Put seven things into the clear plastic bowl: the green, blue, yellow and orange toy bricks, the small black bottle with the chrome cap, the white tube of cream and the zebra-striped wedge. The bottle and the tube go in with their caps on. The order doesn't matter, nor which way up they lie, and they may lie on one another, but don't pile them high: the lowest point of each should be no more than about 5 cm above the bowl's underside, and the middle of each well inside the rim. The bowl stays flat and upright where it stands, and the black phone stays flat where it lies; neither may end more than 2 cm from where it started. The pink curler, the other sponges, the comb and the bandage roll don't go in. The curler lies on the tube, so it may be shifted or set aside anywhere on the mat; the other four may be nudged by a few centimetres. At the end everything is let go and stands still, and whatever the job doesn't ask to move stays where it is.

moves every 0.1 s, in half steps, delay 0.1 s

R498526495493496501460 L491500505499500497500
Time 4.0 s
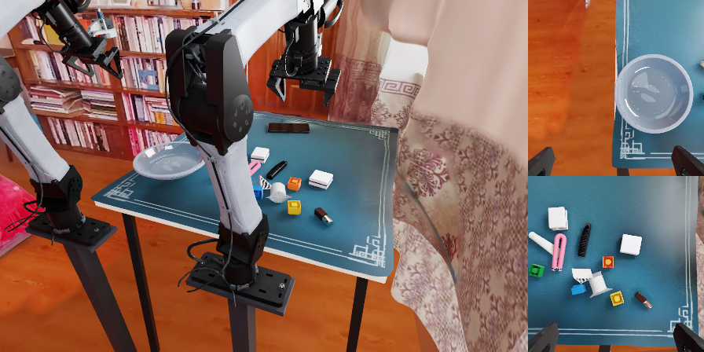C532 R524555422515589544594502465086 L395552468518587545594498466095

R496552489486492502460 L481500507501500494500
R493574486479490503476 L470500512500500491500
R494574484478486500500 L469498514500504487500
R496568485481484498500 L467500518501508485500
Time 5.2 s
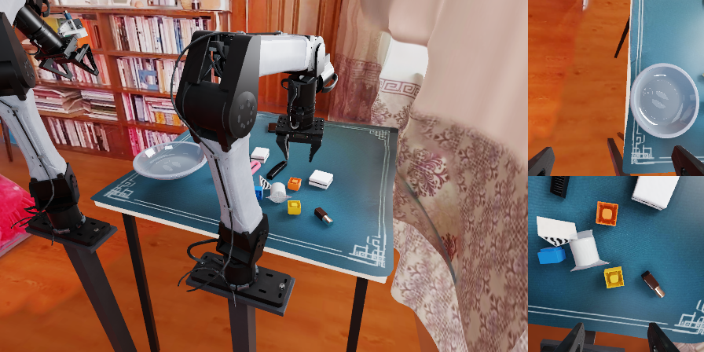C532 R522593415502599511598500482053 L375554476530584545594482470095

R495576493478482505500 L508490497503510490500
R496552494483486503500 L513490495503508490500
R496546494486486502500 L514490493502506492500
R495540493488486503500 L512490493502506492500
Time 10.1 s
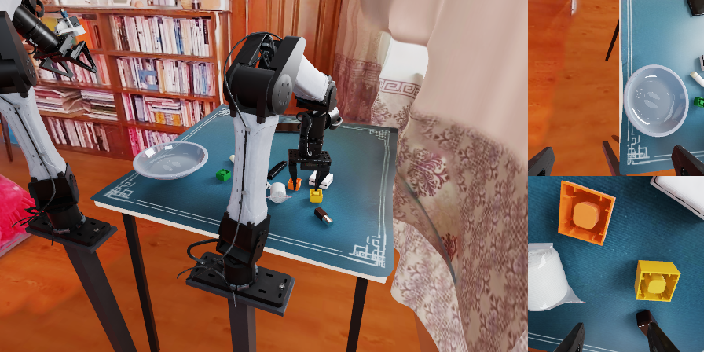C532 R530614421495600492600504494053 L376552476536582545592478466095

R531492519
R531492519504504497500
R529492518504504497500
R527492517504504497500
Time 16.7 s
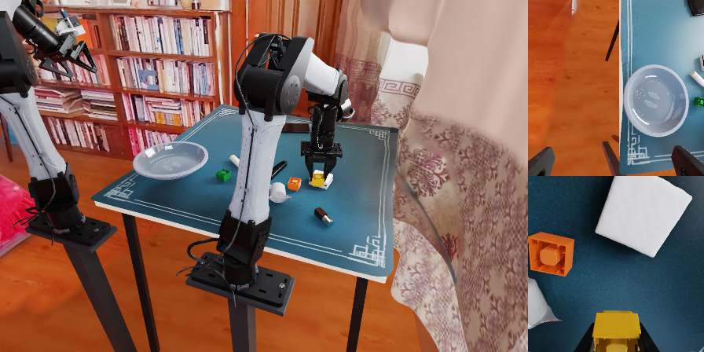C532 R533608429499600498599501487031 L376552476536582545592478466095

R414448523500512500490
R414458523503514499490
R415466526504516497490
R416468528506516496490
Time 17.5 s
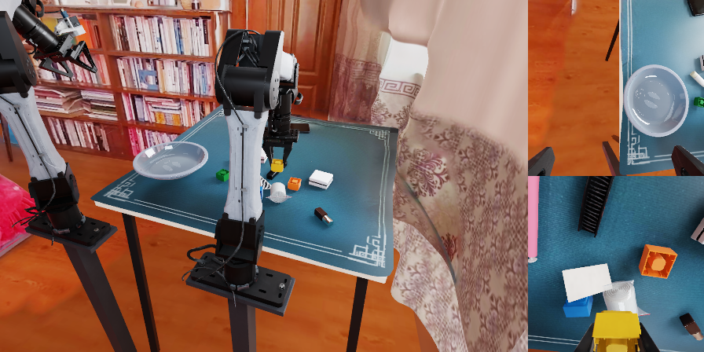C532 R508605438499600495598500480031 L376552476536582545592478466095

R419476535507518499490
R419480535504520500490
R417488534502518501490
R416492533502518501490
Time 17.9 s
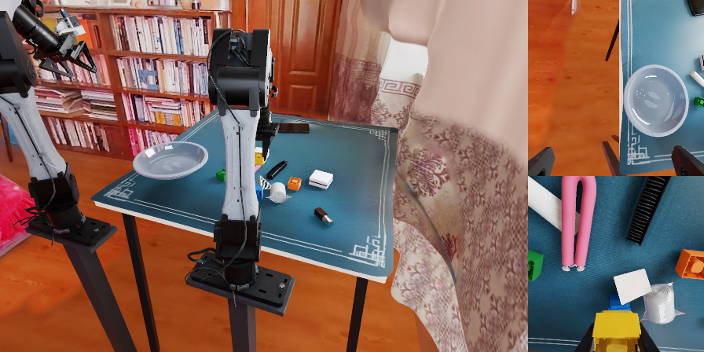C532 R495603443500600498597499475031 L376552476536582545592478466095

R416490533502518501490
R416488533502518501490
R416486533502518501490
R415488530502518501490
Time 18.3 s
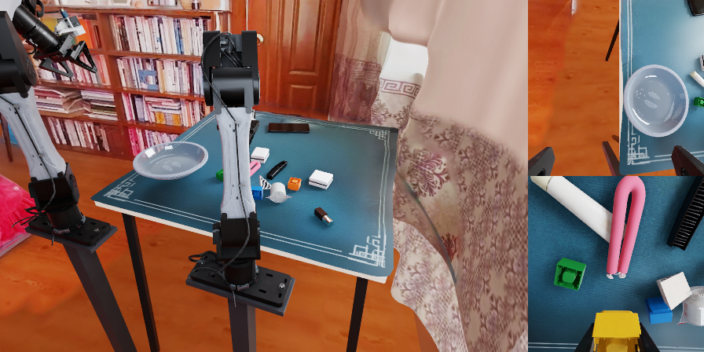C532 R480603450501600498595499469031 L376552476536582545592478466095

R416490528500516500490
R416490528500516500490
R416490528500516500490
R416490527500516500490
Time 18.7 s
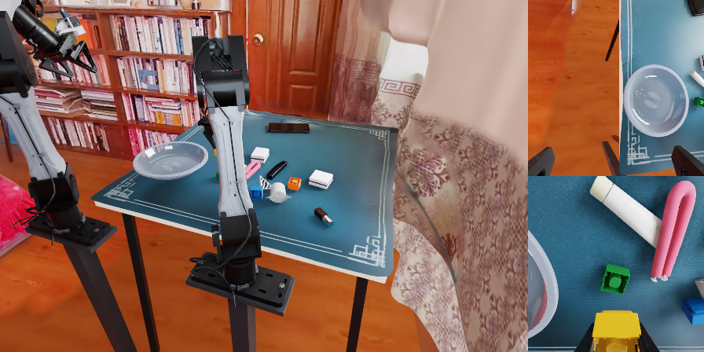C532 R468603455500600499593499464031 L376552476536582545592478466095

R415490524500516500490
R416490522500516500490
R417494520500516500490
R417496520498516499490
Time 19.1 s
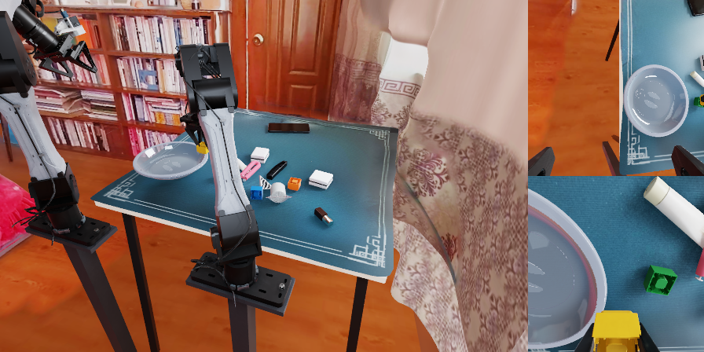C532 R452604462500600500591500459031 L376552476536582545592478466095

R420506519498516499490
R422514520498514499490
R446512505497510501490
R456528503500510500490
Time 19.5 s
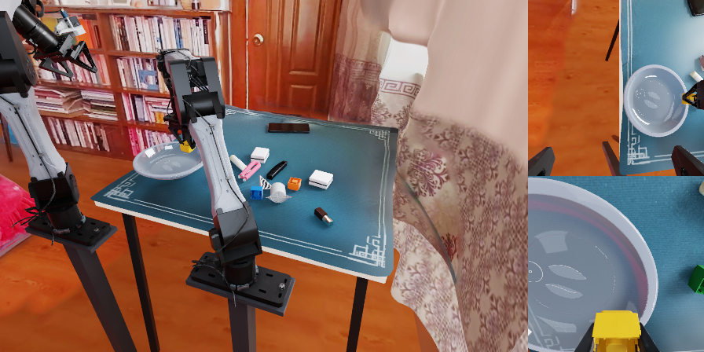C532 R441607466499600501589501455031 L376552476536582545592478466095

R463544502500510500490
R471538506502508501490
R476556504
R483556503
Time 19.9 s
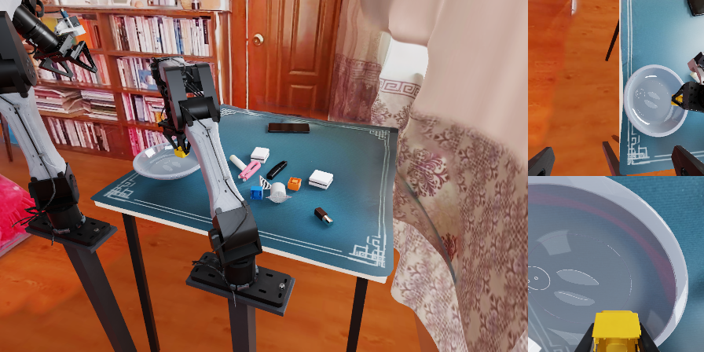C532 R438613466500600499587500451031 L376552476536582545592478466095

R487554505504504502490
R485530508507502503490
R485522508507502503490
R488516506505500503490
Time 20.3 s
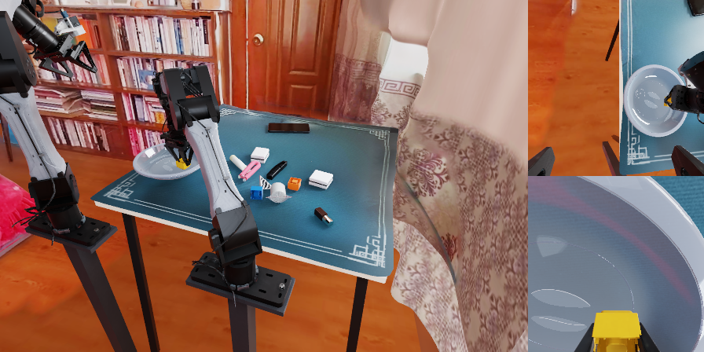C532 R439622466500600498586499450031 L376552476536582545592478466095

R489514504
R491514500
R491512500
R495514497502500501490
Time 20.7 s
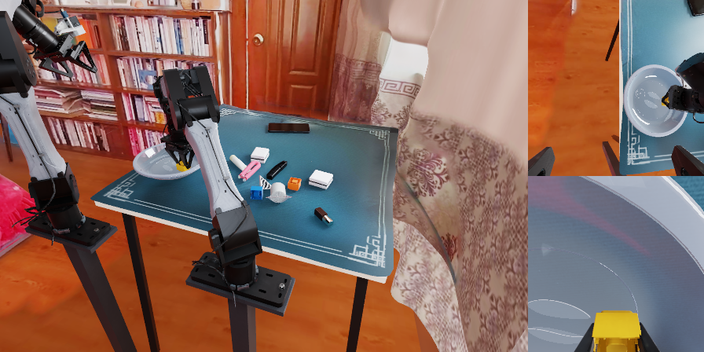C532 R439623466500600499586499450031 L376552476536582545592478466095

R497520496
R500524496498502499490
R501524494
R500524496
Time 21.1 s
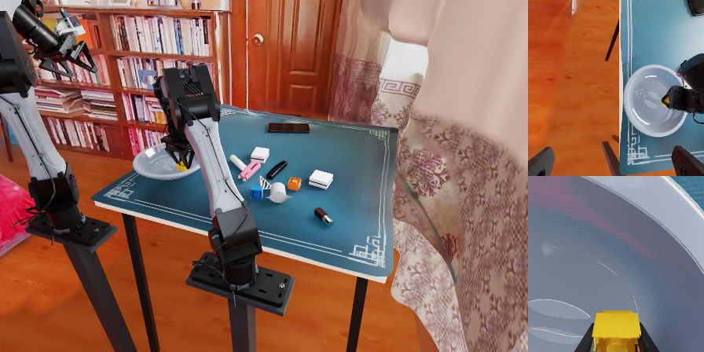C532 R439623466500600500586500450031 L376552476536582545592478466095

R500524496
R501524494
R499524493
R499524493
R499524493
R501524494
R501524494
R499512493496502498514
R499500493496502498511
R498472495498502499510
R500442496
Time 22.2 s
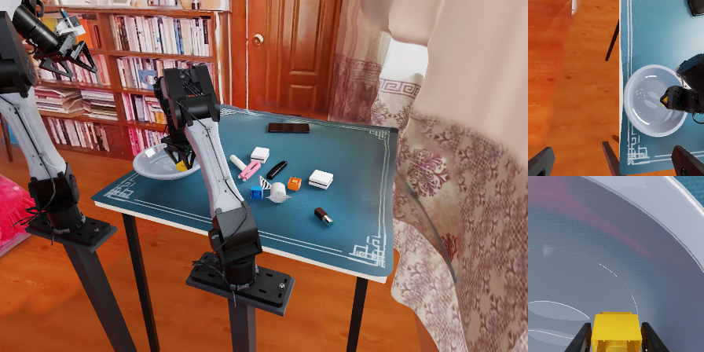C532 R439622465500600499586499449041 L376552476536582545592478466095

R502414496500498500500
R509404491498496499500
R530418470495490497507
R547434452491486496507
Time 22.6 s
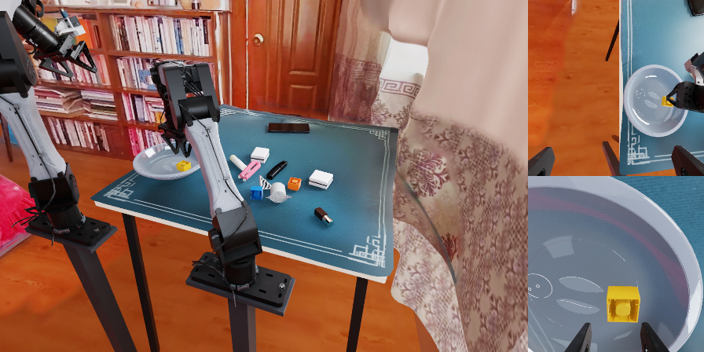C532 R439611466499600500587501451046 L376552476536582545592478466095

R569450440489484495505
R578440444496484500500
R578440449503482504500
R573450455506480505500
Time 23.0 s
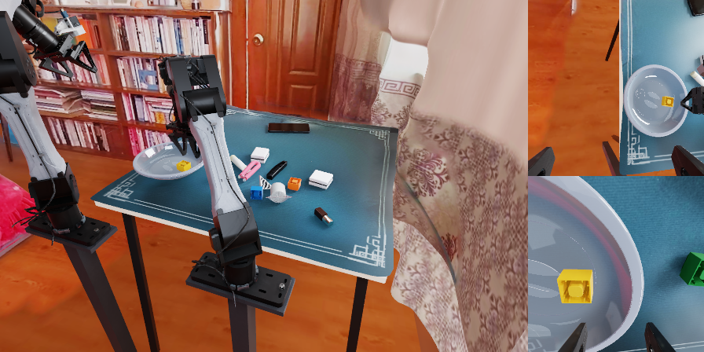C532 R452607456502600491589495455048 L376552476536582545592478466095

R568462459508478506500
R566472463508478506500
R568474464509478504500
R568474464511478505500
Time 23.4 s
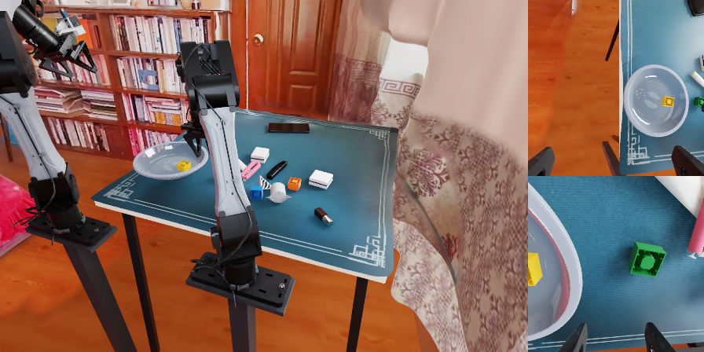C532 R464606448501599489592495462048 L376552476536582545592478466095

R568472464511478505500
R568474464511478505500
R568476464509476504500
R569480462507476503500
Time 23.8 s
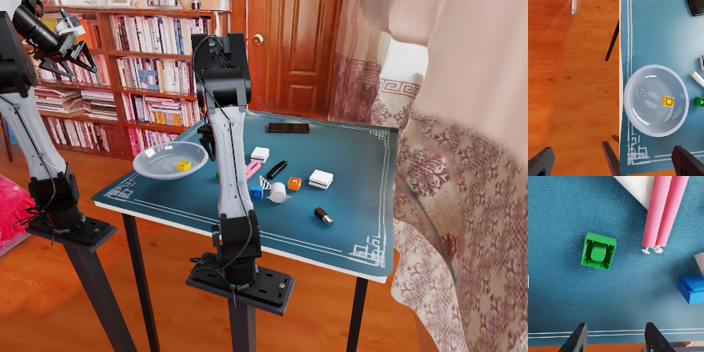C532 R475605441500599490595497468048 L376552476536582545592478466095

R568484459507476503500
R568486459507476503500
R546484473508480502500
R539490479508480502500
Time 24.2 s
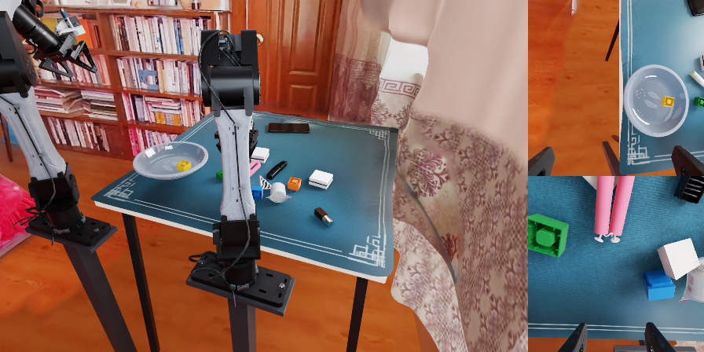C532 R487605434499599489597498475048 L376552476536582545592478466095

R535494481509482500500
R535498477506484501500
R533494482507486499500
R525496490509488500500
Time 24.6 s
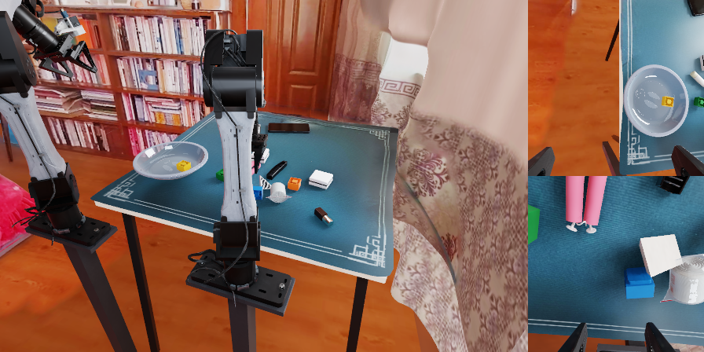C532 R492607431498599488598500480048 L376552476536582545592478466095

R519498493510488498500
R516500494508490497500
R515498496508490497500
R514498498508492497500
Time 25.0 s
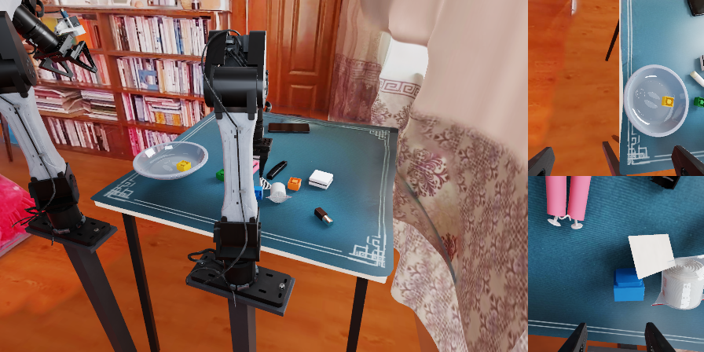C532 R493609429498599488599500483048 L376552476536582545592478466095

R515498496508492497500
R515498496508494497500
R512492497510494498500
R509488500510496498500
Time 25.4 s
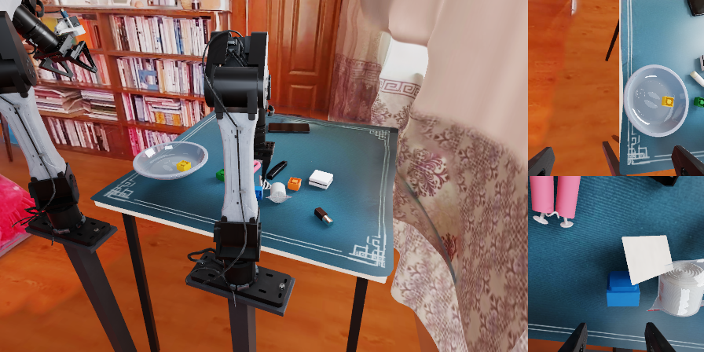C532 R495612428498599487599500484048 L376552476536582545592478466095

R505484503510496498500
R504484502508496497500
R502486501507496499500
R502486501507496499500
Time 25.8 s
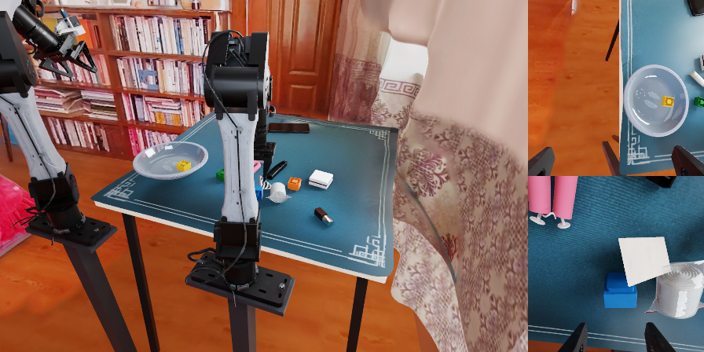C532 R495611428498599488599500485048 L376552476536582545592478466095

R502484501507496499500
R503484499505498498500
R503484499505498498500
R503484499505498498500
R503484499505498498500
R503484499505498498500
R503484499505498498500
R503486499505498498500
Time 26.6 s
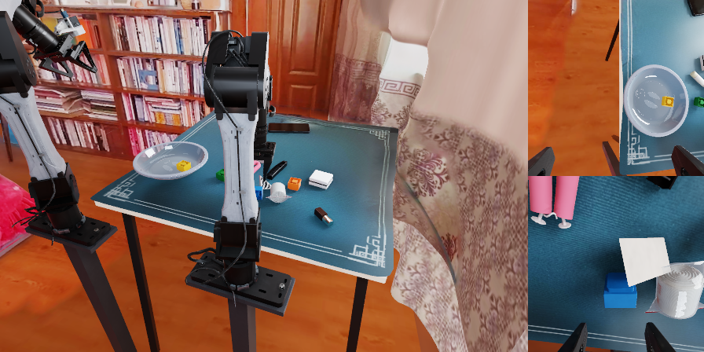C532 R495611429498599489599500486048 L376552476536582545592478466095

R503490499
R501496498
hold
hold
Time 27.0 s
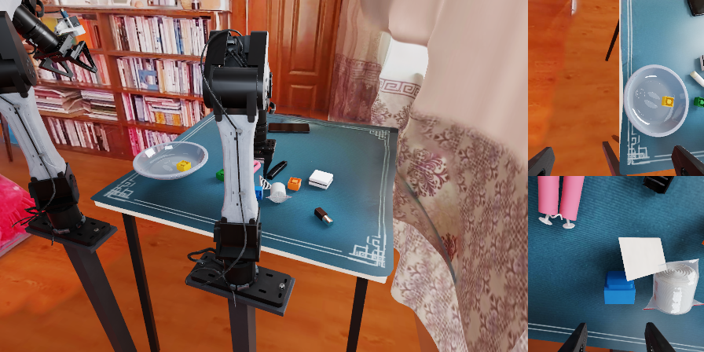C532 R496610429499600491599500486048 L376552476536582545592478466095

R504514502503500499500
R506528505505500498500
R505548507510498498500
R506554510512498499500
R505544513512498499500
R504536520514498498500
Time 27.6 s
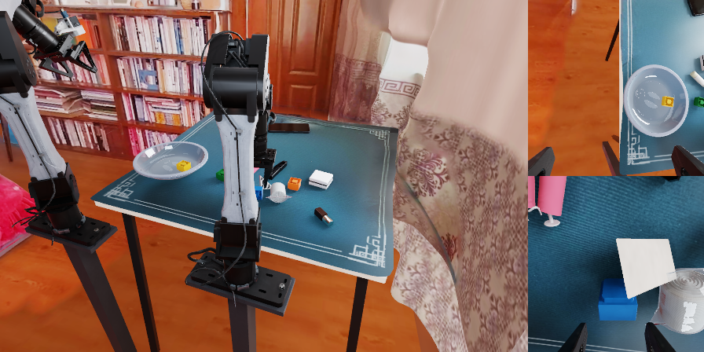C532 R496617427499600492599500487048 L376552476536582545592478466095

R503532521516498499500
R501532516513498500500
R501520516512498499500
R503514517512500499500
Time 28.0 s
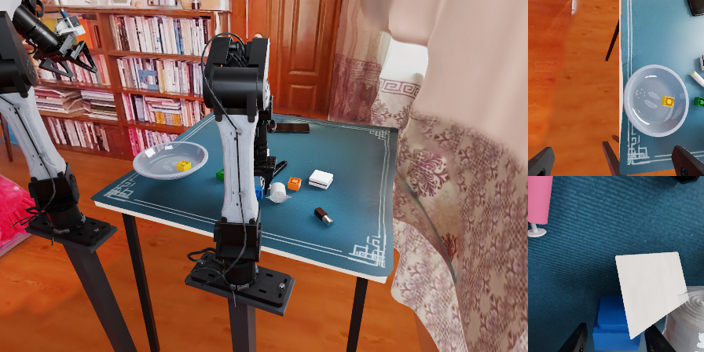C532 R496622428499600496599500488048 L376552476536582545592478466095

R502516514510500498500
R502516510507500499500
R501516507504500500460
R499516506504500500460
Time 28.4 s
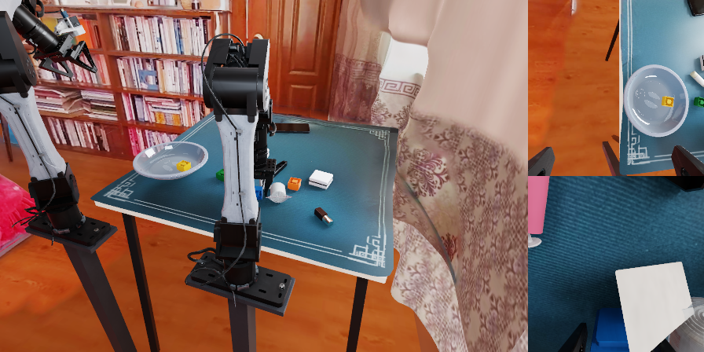C532 R496624429500600499599500488031 L376552476536582545592478466095

R498518504502500501470
R496518503502500501470
R497518501500500500470
R498518499
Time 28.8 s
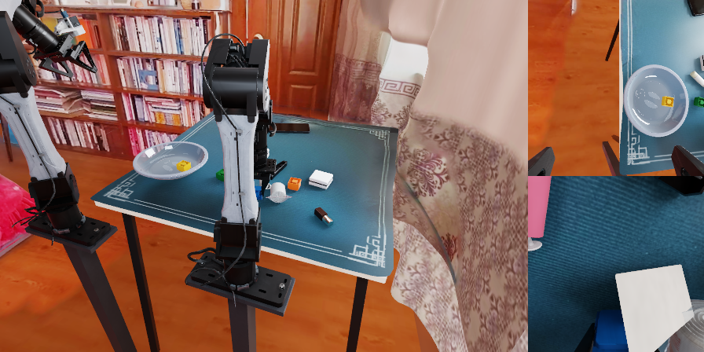C532 R496623428500600498599500488031 L376552476536582545592478466095

R498518499
R498518499
R498518499
R498518499
R498518499
R498518499
R498518499
R498480499
R498444499
R496416505500506500490
R493396510502512501490
R476406508500522500490
R459422503495528502490
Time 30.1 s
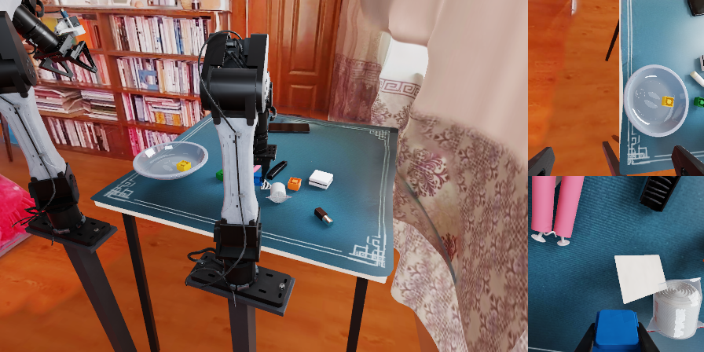C532 R496609432500600502598500482031 L376552476536582545592478466095

R435444507492532503490
R423458517493534501490
R417478525493538501490
R416496528493540501490
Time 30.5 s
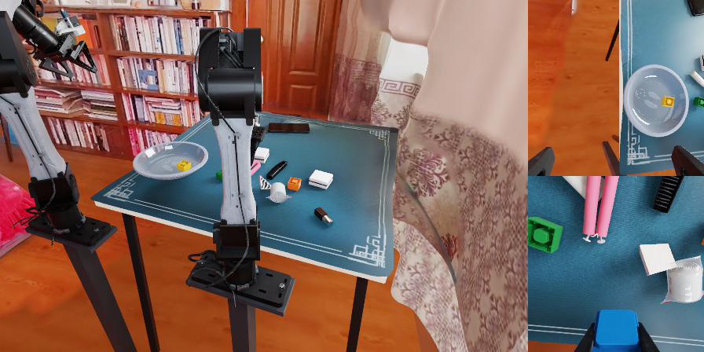C532 R484601436500600502596501471031 L376552476536582545592478466095

R416508528493542501490
R416508531495542502490
R416506537496542500490
R415506539496542500490
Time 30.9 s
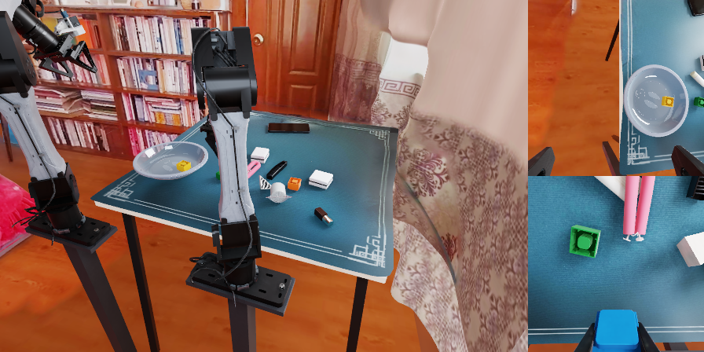C532 R471601441500600501590501456031 L376552476536582545592478466095

R413506538496542500490
R413508534496542500490
R414508532496542500490
R414510532496540500490
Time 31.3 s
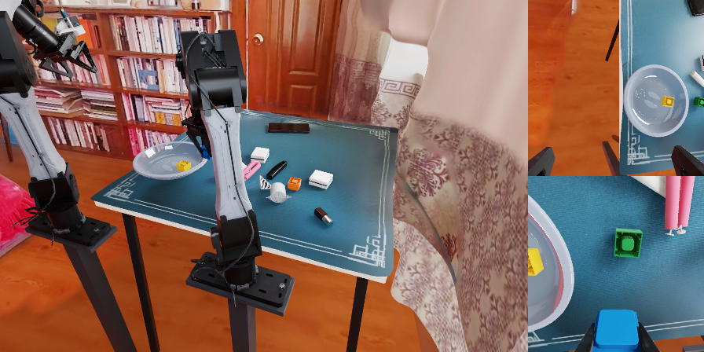C532 R457600447499600501581501442031 L376552476536582545592478466095

R412512531496540500490
R413512529494540499490
R414516527494540499490
R414518527492540498490
